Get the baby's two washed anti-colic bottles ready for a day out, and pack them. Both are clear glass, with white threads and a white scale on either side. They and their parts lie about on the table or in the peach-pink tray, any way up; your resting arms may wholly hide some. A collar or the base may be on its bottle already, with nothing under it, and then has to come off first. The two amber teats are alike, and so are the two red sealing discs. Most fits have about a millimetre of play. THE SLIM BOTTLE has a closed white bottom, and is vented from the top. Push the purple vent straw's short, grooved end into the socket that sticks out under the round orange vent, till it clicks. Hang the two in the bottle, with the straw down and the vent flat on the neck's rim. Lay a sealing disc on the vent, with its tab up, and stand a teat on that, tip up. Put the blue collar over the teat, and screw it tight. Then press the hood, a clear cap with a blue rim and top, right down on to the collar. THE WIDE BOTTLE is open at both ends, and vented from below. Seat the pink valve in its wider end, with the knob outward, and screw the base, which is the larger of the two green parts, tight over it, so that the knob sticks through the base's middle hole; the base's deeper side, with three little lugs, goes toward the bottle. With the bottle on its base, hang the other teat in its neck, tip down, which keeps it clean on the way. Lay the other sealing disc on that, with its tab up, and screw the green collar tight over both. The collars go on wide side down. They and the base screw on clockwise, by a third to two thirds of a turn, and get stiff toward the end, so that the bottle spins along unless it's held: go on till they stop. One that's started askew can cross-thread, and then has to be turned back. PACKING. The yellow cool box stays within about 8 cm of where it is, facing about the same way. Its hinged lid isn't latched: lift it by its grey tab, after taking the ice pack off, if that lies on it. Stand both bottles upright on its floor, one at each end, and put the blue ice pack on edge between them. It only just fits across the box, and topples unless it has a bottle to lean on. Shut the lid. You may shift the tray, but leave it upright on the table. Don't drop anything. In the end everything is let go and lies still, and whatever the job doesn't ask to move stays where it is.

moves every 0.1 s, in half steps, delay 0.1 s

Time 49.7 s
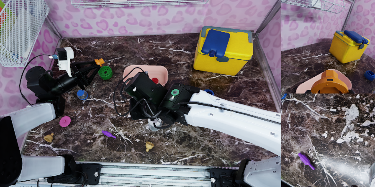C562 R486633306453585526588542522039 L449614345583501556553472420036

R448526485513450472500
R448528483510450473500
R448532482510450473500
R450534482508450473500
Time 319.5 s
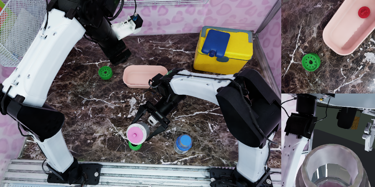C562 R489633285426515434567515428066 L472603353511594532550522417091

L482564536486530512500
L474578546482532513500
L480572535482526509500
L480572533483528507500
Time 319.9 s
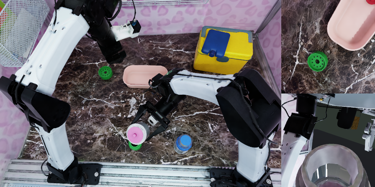C562 R489633285426515434567515428066 L467611359506596526540522411091

L477572529483530507500
L470578536481532507500
L477570529483526505500
L473574526481526503500
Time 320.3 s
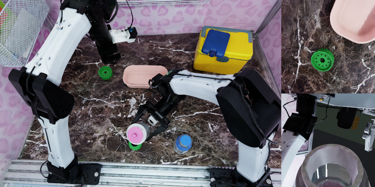C562 R489633285426515434567515428066 L462619364502598520529518406091

L472576522479528503500
L463584526477530502500
L472576520480524501500
L469578513478526500500
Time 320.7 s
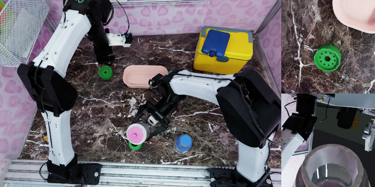C562 R489633285426515434567515428066 L455628369499599513520513403092

L472574512478528498500
L469576513478528498500
L474572508478522496500
L478566500481520495500
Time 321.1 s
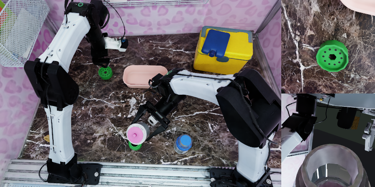C562 R489633285426515434567515428066 L449636373496600507510508401092

L486556498483520493500
L490550498483518493500
L490556498483516493500
L492554497483512493500
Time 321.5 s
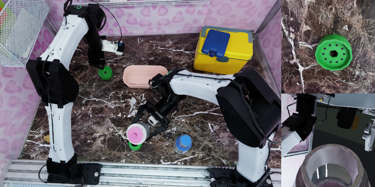C562 R489633285426515434567515428066 L445640374495600504503504400092

L495546493483510493500
L497542493485510492500
L497542493485510492500
L495544491483508491500
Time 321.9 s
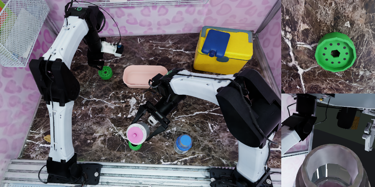C562 R489633285426515434567515428066 L443643375495600502500502400092

L495546491483508491500
L500542490485506492500
L504536486485506492500
L506532487487504492500
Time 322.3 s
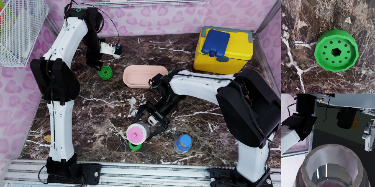C562 R489633285426515434567515428066 L442645376494600500498500400092

L508532487487504492500
L508532487487504492500
L508532487487504492500
L506530487487502492500
